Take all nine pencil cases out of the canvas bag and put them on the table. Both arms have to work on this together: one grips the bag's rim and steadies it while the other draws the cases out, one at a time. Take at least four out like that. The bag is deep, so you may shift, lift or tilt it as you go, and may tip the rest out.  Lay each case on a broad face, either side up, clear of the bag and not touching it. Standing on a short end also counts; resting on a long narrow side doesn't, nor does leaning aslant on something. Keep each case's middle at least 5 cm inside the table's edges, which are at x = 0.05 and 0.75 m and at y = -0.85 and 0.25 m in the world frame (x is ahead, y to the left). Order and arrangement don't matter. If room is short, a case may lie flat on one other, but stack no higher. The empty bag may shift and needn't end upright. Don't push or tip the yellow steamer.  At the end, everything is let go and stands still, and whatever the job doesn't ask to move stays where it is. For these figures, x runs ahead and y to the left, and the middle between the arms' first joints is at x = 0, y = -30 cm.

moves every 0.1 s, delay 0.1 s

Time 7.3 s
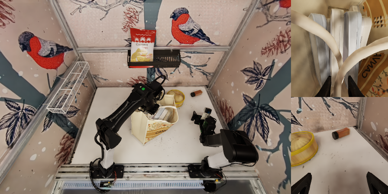C550 R604698375518526595598508479093 L509664355518597518579497439025

L497498499501499499494
L497496499501499499494
L498494500502499498494
L498493500502499498494
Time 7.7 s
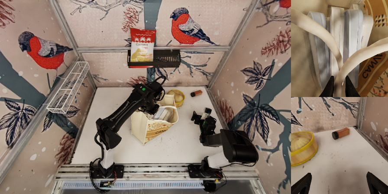C550 R604698375518526595598508479093 L509665355517597517579497439018

L498493500502499498494
L498493500502499499495
L497494500502499499495
L497493500502499499495
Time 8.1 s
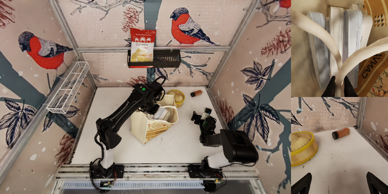C550 R604698375518526595598508479093 L509665355517597517579496439014

L496484502505498497507
L495476503508497496500
L494463505512496494500
L494451506516494493500
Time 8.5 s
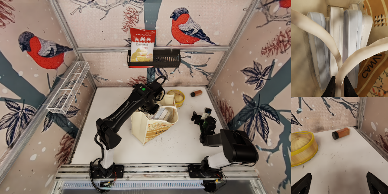C550 R604698375518526595598508479093 L509665355517597517579496439014

L497439506520493489500
L500433505522491485500
L507431501523491481500
L513433497523491479500
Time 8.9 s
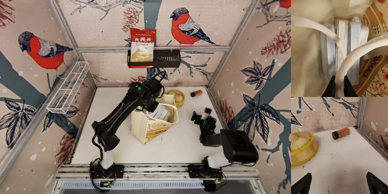C550 R604698375518526595598508479093 L507653356520593532581504441013

L520438494521491478500
L525443491518491477500
L523455492513493480500
L528457490511494478514
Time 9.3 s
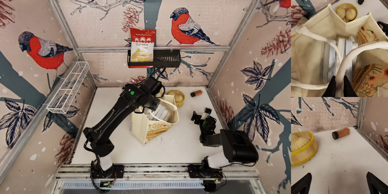C550 R604698375518526595598508479093 L510639354528582550584503446012

L533455488511494476506
L536453486511494475500
L540459483509495475500
L539468482506494477500
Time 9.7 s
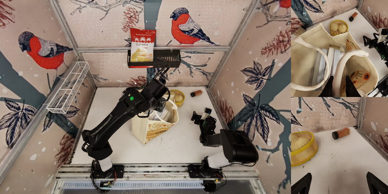C550 R604698375518526595598508479093 L521628348541570558585493448019

L535472486505492478500
L535478487505492481500
L536484487504493483500
L536491488504494485500
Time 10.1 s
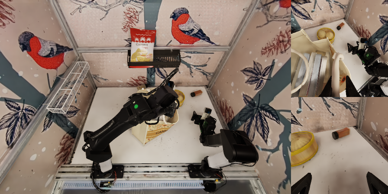C550 R604698375518526595598508479093 L533622339553560560582480447019

L537501488503495490500
L538507488503496494500
L531506492503496495500
L527508492503497498500
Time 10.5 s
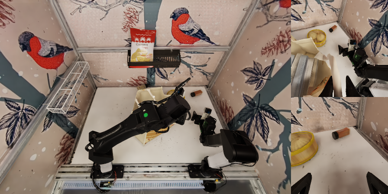C550 R604698375518526595598508479093 L544624331557556560580477445019

L524508492504497499500
R492488495499497499495 L523511491505498501500
R484476491498493498495 L522513492505498502500
R485473491499493498494 L515507498504497501500
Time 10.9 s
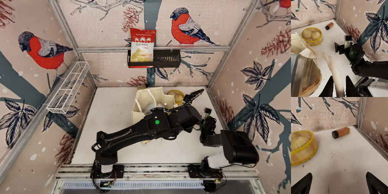C550 R604697375518527595598508480090 L552629325557557559579481442019

R480473490498491497494 L505499501504496499509
R477481490493489496494 L498490501503496497509
R473474489493487495494 L493485499503496496505
R480477493495490496494 L493485500502496496500
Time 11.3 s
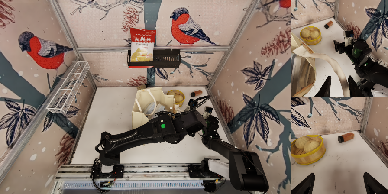C550 R598687371511525596599506487082 L555632323556558560579484441027

R479480491494490496494 L490483499502496496507
R477483489492489496494 L488481498502495496507
R472473486493487495494 L486480497502495496500
R478471490496489496494 L487481498501496496500
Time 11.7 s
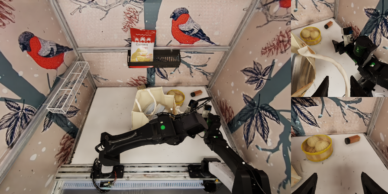C550 R592679368503528596600502496073 L554631321556557560579485441033

R478472488495488495494 L486482499501496496506
R477476486493487495494 L485481498501495496506
R472470483494485494494 L484480496501496496500
R477472486497487495494 L485479497501496496500
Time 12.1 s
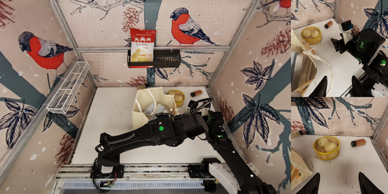C550 R586669365493532595600499507064 L553629319556557560579485441039

R477473485496487495494 L482488508500496498500
R476474484495486494494 L479495517498496500500
R471467481495484494494 L477502523496497502500
R477471484498486495494 L480502520496498502500
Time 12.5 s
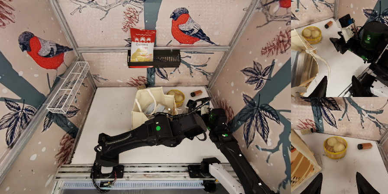C550 R580662362485535592598495518057 L551627319556558560579484441039

R477474483497486495494 L479507521494500504500
R476476481495484494495 L477511522493502506500
R472469480496482494500 L475514525492502508500
R472467479497481494500 L471517529491502509500
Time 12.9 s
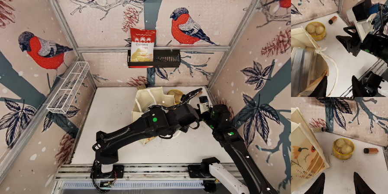C550 R573653358474539589595492531049 L546631326552564557581484443039

R473473478496481493500 L471518527491504509500
R474478477495481493500 L473519525490505509500
R475480477495480493500 L472522524490505509500
R475481477495480493500 L473523523489505510500
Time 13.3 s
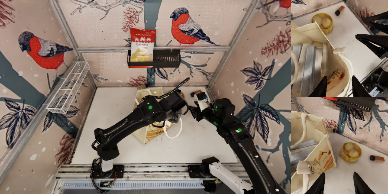C550 R564641353460543581586487549048 L536637339545575549582487445039

R476481476496480493500 L474525523489505510500
R475483475496480493500 L474529522489506511500
R477485475496479493500 L475531522489506512500
R479487476496480493500 L476530520490506511500
